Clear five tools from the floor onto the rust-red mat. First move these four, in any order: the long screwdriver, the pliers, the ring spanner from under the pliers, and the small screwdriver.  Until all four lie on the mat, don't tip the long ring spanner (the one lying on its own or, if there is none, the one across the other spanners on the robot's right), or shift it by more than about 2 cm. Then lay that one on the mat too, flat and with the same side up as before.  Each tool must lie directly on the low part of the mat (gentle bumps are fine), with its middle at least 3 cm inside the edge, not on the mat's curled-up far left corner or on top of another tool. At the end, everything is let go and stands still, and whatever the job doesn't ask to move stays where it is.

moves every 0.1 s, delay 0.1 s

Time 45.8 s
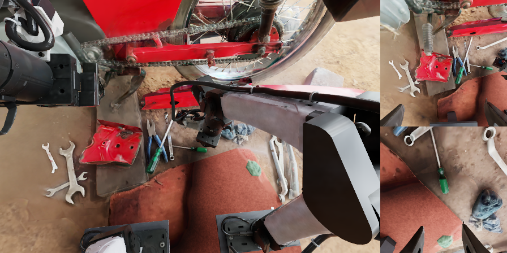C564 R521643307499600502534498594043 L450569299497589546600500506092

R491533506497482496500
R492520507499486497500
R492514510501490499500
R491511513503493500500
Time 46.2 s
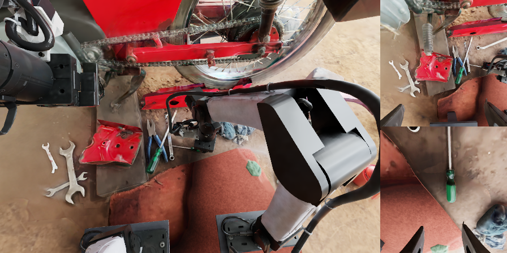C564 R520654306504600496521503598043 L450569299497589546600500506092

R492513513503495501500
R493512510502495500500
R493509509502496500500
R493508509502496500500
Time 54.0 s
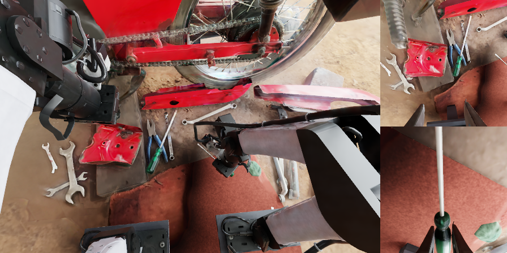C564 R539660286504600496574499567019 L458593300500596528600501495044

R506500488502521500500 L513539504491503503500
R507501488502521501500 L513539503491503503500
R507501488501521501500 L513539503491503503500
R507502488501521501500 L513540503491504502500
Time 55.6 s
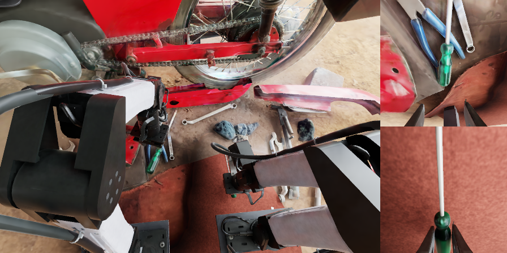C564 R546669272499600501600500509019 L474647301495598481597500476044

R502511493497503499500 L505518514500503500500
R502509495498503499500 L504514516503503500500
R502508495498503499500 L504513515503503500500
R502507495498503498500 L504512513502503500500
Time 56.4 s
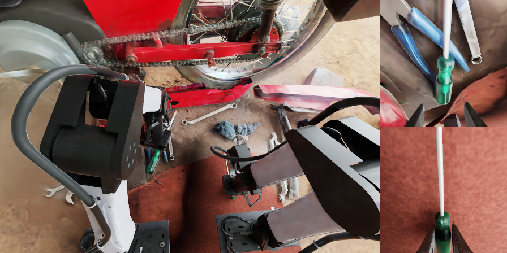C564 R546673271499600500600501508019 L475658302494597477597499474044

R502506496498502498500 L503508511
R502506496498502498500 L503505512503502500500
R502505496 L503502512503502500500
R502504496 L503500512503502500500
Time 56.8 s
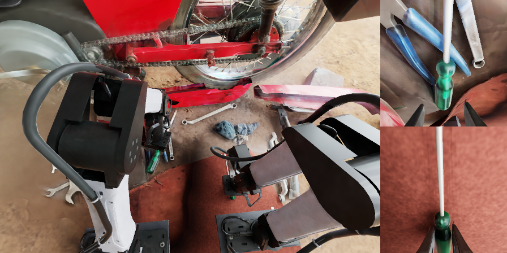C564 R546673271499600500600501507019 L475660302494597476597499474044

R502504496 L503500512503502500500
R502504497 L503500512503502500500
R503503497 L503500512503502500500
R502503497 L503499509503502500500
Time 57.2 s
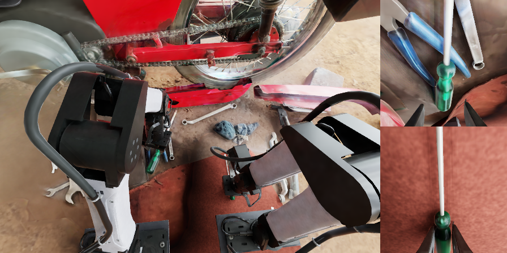C564 R546674271499600500600501506019 L475661303494597477596500474044

R502502497 L502500505
R502502497 L501500502
R502502497
R502502497
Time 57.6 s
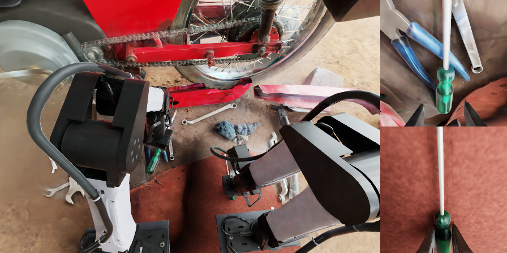C564 R546674271499600500600501506019 L475661305494598479596500472044

R501502497
R501502497
R501502497
R501502497498500499526
R501502497498500499526
R501501499499500500514
hold
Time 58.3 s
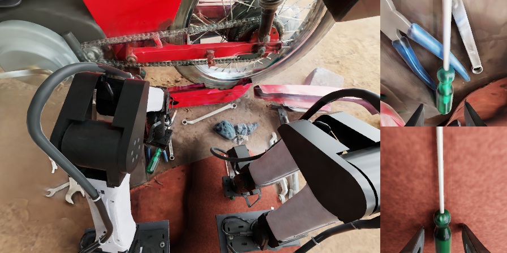C564 R546674270499600499600501505043 L475661305494598479596500472044

hold
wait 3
R500494509
R500487518
R499477528 L500511497
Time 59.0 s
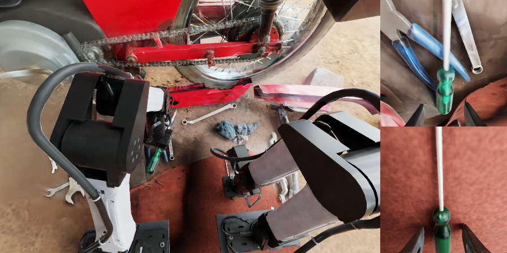C564 R547674268501600492600500505043 L475661305494598479596500472044

R497468539507499501500 L499521495
R501462538508494501500 L499524490
R506459536507489501500 L497523483495500500500
R509460535507485501500 L498519484495500500500
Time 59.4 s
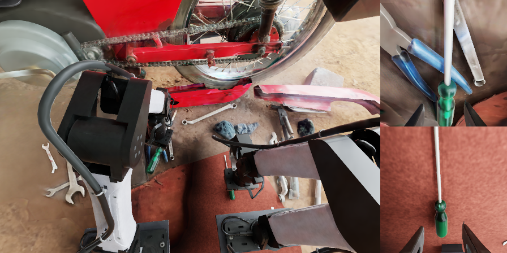C564 R547665274501600492600500505043 L476665307494598483596501472044

R518465536508483501500 L498515487496500500500
R527469534507482501500 L498514487496500500500
R533471531506480500500 L498513487496500500500
R523478526506482500500 L498510486496500500500
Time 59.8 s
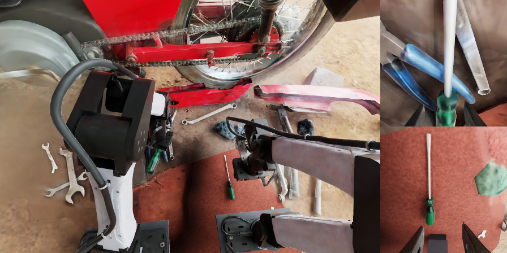C564 R555654281499600493599502516043 L476670307494598483596501472044

R525479526506481500500 L498508486496500500500
R531478524505481499500 L498508487496500500500
R539477527505481499500 L498509487496500500500
R529482522505483499500 L498508487496500500500
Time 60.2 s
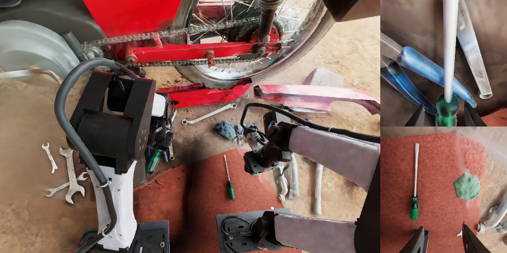C564 R562650286499600496596502527043 L476671307494598483596501472044

R529484520503482499500 L498506487496500500500
R533483518502482499500 L498505488496500500500
R540480523503481499500 L498505488496500500500
R530483519503484498500 L499504488496500500500
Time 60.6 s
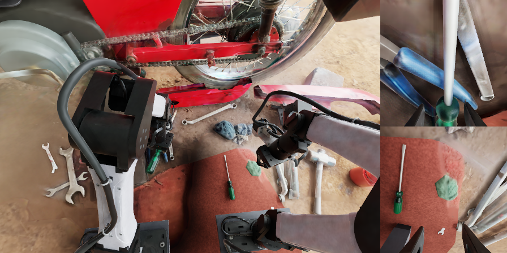C564 R573645292498600497592503540043 L476672307494598482596501472044

R517489513502487498500 L499504489497500500492
R508493507501491498500 L499503489497500500492
R507495506501495498500 L499502492497500500484
R507494507502497498500 L500501496499500500484
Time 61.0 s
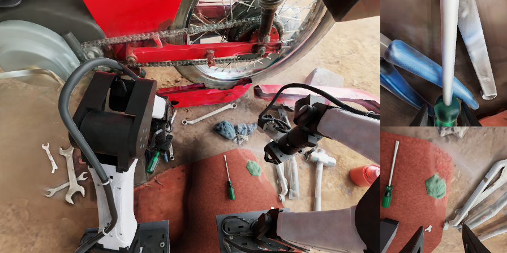C564 R576643293499600497588502548043 L476673304494598480596500472030

R507494507502497499500 L500501498500500500484
R507494507502498499500 L498500498500500501484
R505495505 L498500498499500501492
R503498502 L498500498499500501492
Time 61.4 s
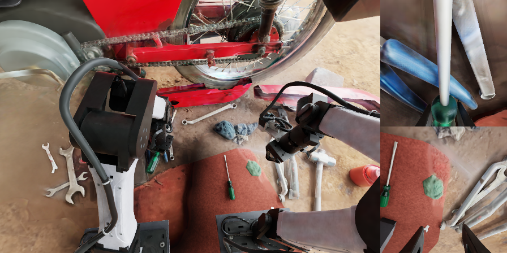C564 R577642295500600499587501549043 L476673304495598480596499472027

R501499501 L500492503500500501492
L501485507
L500477506
L500472507
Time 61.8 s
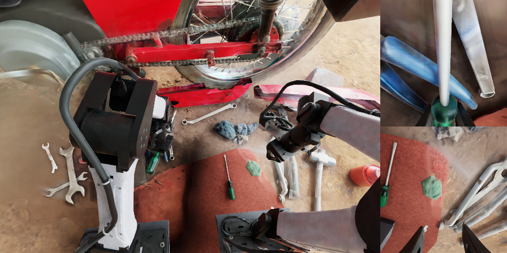C564 R577642295500600499587501550043 L476672303495597478596499472027

L500469510504500500490
L501469514506500500490
L502471516507500499490
L502473515507500499490
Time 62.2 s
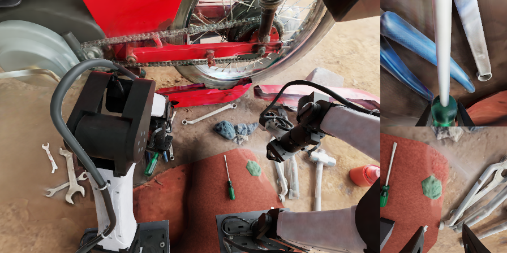C564 R577642295500600499587501550043 L475667301493596475596499472027

L502475514506500498490
L502475514506500498490
L502476513506500498490
L502477514507499498490
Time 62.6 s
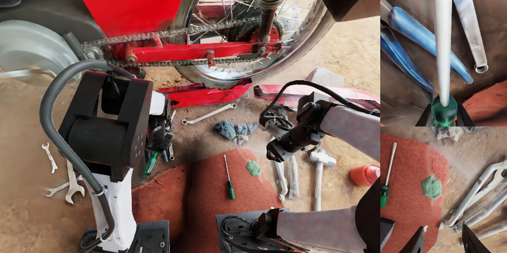C564 R577642295500600499587501550043 L475664301493596474596499471027

L502479514506499498490
L502482513506499499490
L502484513505499499490
L502484514506499498490
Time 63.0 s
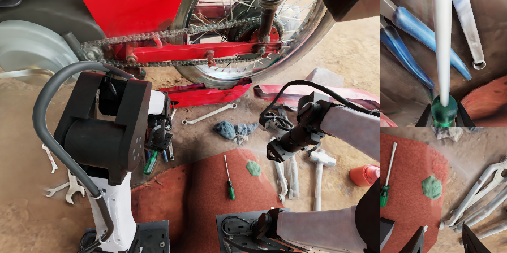C564 R577642295500600499587501550043 L475663301493597475596499471027

L502484514506499498490
L503484514506499498490
L503486513505499499490
L503491511504500499490
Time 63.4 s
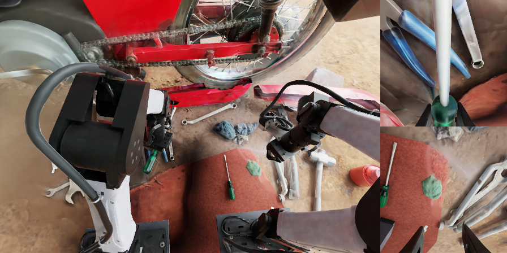C564 R577642295500600499587501550043 L475660302493597478596500471027

L502496508
L501498504
L501499503
L501499503
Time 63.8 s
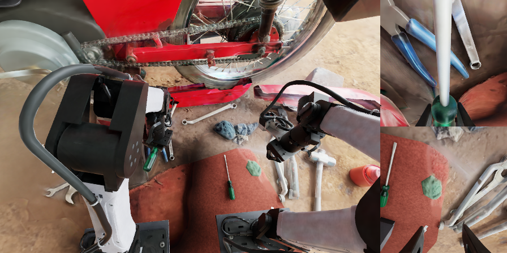C564 R577642295500600499587501550043 L476659304494598479596500471027

L500499502
hold
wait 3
L512500491500498500490
L524500481501496500490
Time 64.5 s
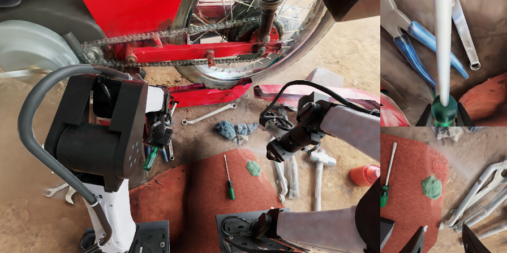C564 R577642295500600499587501550043 L476658304494598480596500471027

L526501475500495500490
L529504467498493500490
L529506464498491500490
L532506461498490500490
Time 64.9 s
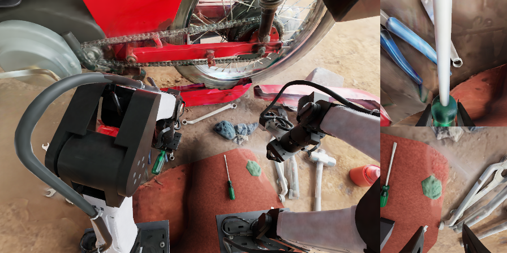C564 R577642295500600499587501550043 L484657299494598483596501473027

L523505469497491500490
L523505470497490500490
L525506468498490500490
L530506462498490500490
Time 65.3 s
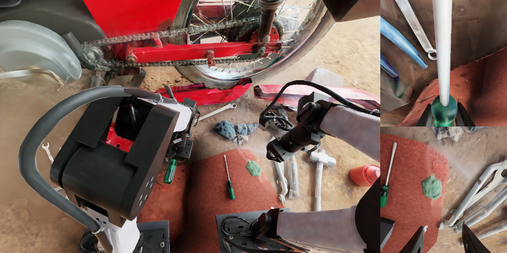C564 R577642295500600499587501550043 L495657291495599484598502479027

L521505469497492500490
L520505469497490501490
L522506467498490501490
L527506462498490501490
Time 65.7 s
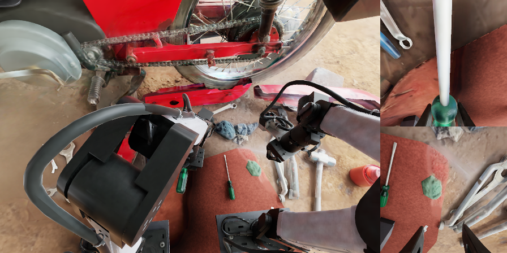C564 R577642295500600499587501550043 L504657285497599485599500484027

L518506469497491501490
L517506470497490502490
L520506468498490502490
L525506463498490502490
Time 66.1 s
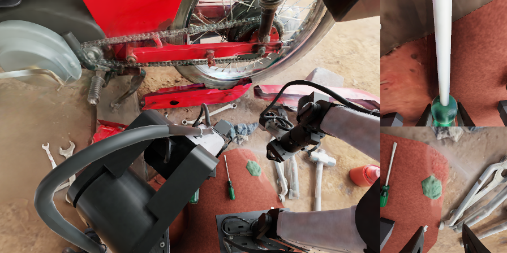C564 R577642295500600499587501550043 L515657277499599486599500490027

L515506471498491502490
L514509472498490503490
L517512470498490503490
L523514465498490503490
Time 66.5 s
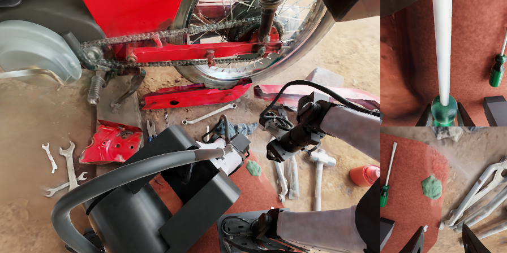C564 R577642295500600499587501550043 L523657270501599486600498495027

L513514473498491504490
L507524480498491504490
L505531485498491504490
L502534483497493506490
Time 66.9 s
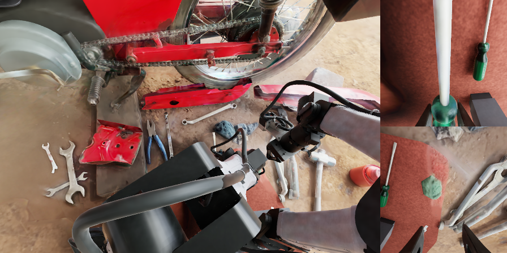C564 R577642295500600499587501550043 L531659264504599488600496501027

L496530483497494507490
L495527487497496506490
L494525491498497504490
L492525491498498505490
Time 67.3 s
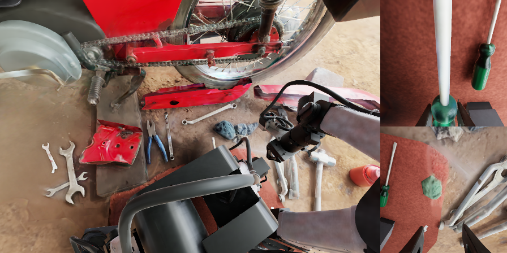C564 R577642295500600499587501550044 L534666261504599488600497506027

L491523490497499505490
L488521489497499506490
L489521491497499505490
L490521491497499505490
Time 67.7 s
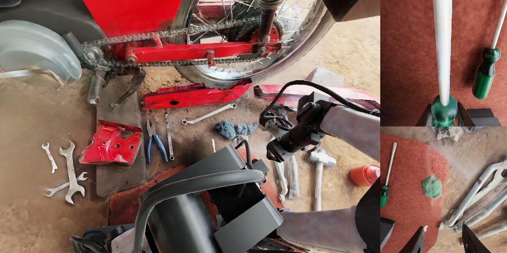C564 R577642295500600499587501550044 L535668261504599488600497506027

L489523490497500505490
L489520490497500505490
L489516490497500505490
L488514490497500505490
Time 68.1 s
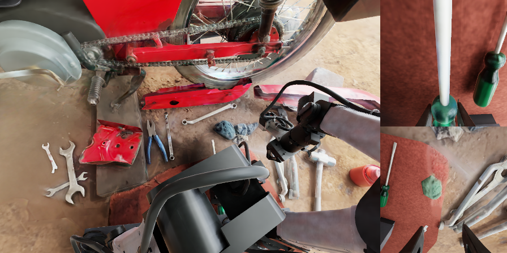C564 R577642295500600499587501550044 L535671261504599488600497506027

L488514491498500505490
L488514491498500505490
L488514491497500505490
L488512492497499505490
L491507494498499503490
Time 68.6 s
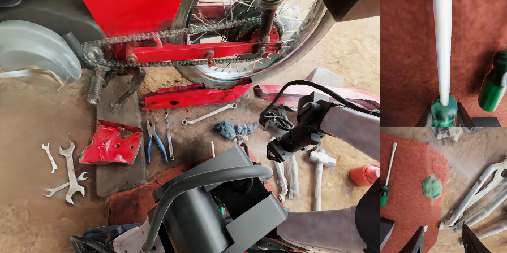C564 R577642295500600499587501550044 L534673260501599487600500506027

L493504496
L496502497
L496502498
L496501498
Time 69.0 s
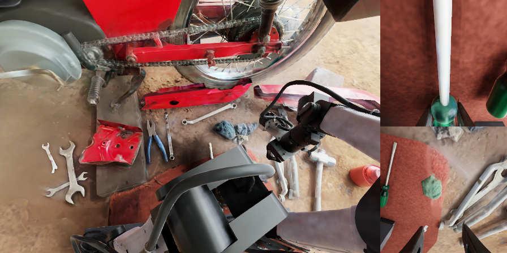C564 R577642295500600499587501550044 L533674259501599487600500507027

L496501498
L496501498
L497501498
L497501498500500501531
L496501498500500501531
L499500500500500501518
L504499503
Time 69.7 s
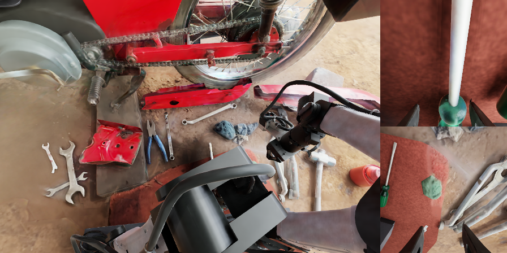C564 R577642295500600499587501550044 L531674258499599486600502507056

L506499503
L506499503
L511492509
L516485514
L515476518
L510470518
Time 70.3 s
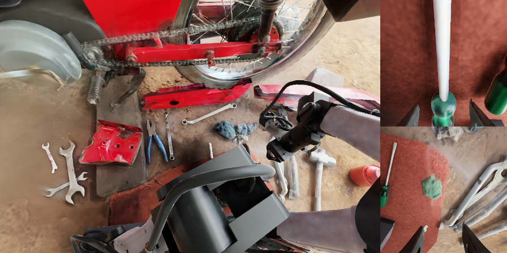C564 R577642295500600499587501550044 L534671260498599485600503507057

L500460526502498497500
L497449535504495495500
L491455541505494494492
L484467541506494495492
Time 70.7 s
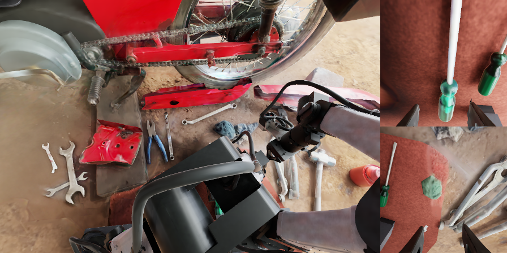C564 R577642295500600499587501550044 L531660266498599484599504513053

L475478538505494497484
L478484528504497499484
L473487526504497499489
L468491525503496500500
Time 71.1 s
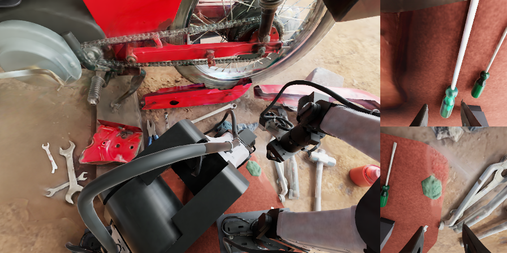C564 R577642295500600499587501550044 L526656275501599487598501520035

L461491529504495501500
L468492523504497501500
L468492522504497501500
L465492524503496501500
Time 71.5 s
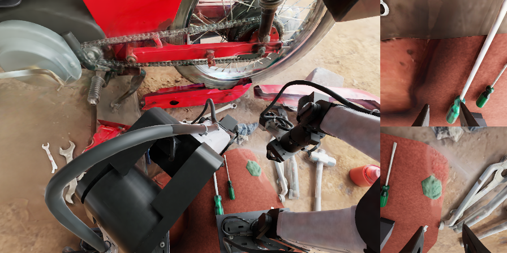C564 R577642295500600499587501550044 L516655284502599489596501527033

L460492528503495501500
L467492522503497501500
L468491522504497501500
L467491524504497501500
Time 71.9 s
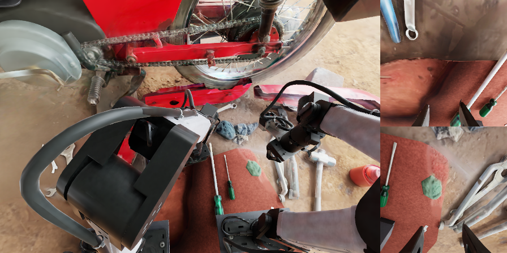C564 R577642295500600499587501550044 L506655291502599489594502535033

L462490529504495501500
L470490525504497501500
L471489528505497500500
L469489531505496500500
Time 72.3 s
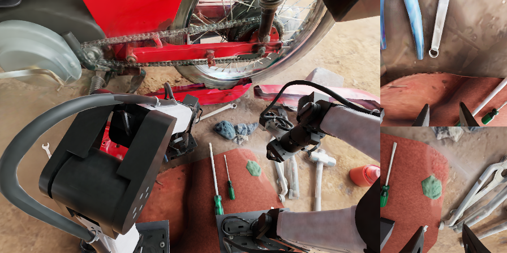C564 R577642295500600499587501550044 L496654297503600491591502541033

L463490534505495501500
L470492527504497502500
L471499525503497502500
L469504525502496502500
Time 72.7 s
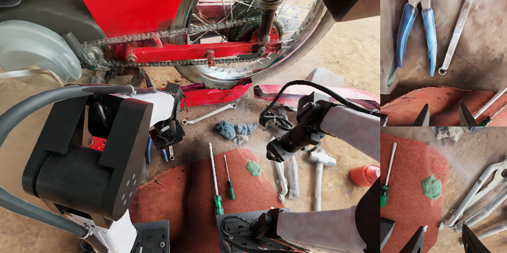C564 R577642295500600499587501550044 L488652305503600495588500547033

L465505528502495502500
L469503525502496502500
L479508519502498502500
L487512513
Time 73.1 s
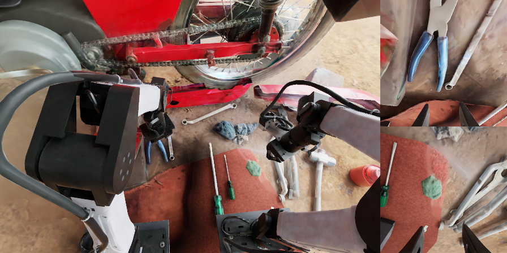C564 R577642295500600499587501550044 L479655312503600495585500553033

L491515509
L491512510
L491510509
L491508509
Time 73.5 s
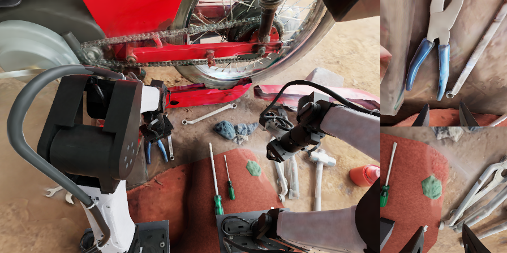C564 R577642295500600499587501550044 L478660313503600494585501553033

L491507509503499501500
L491507509
L490507507
L491507505
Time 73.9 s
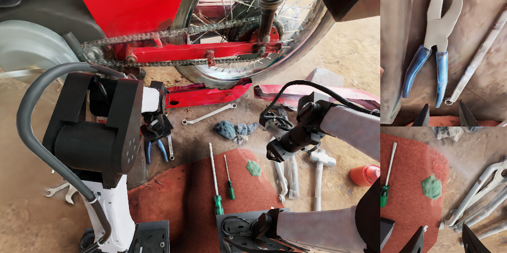C564 R577642295500600499587501550044 L478662314503600495585500553033

L491504504
L492501505
L492500505
L492500505
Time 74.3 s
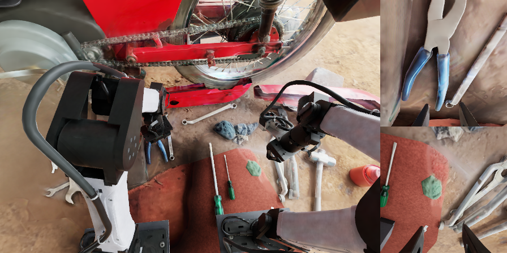C564 R577642295500600499587501550044 L478664314503600495584500554033

L492500505
L493500504
L496500503
L498500502
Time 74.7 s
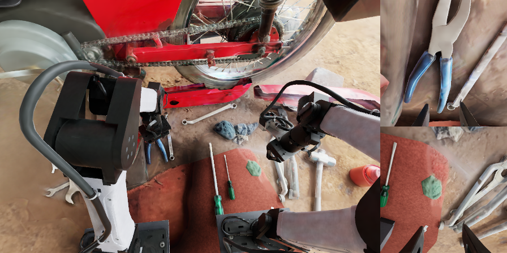C564 R577642295500600499587501550044 L476664315502600496584500554033

L500499502
hold
hold
hold
